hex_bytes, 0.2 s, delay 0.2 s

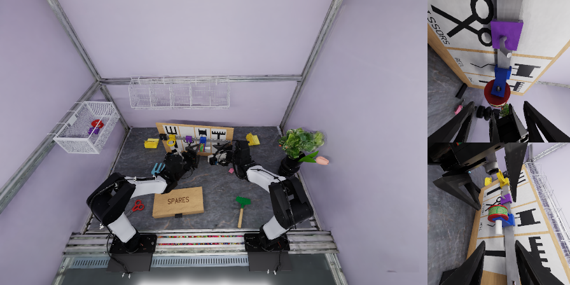R -1 700 519, -76 29 59, 5 -87 50, 46. L -88 708 519, 51 15 85, 1 -99 17, 76. Camera 886, -1 77 63, 100 1 0

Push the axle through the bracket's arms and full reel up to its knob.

80180384F8008008008177FA80284D8008008002E1
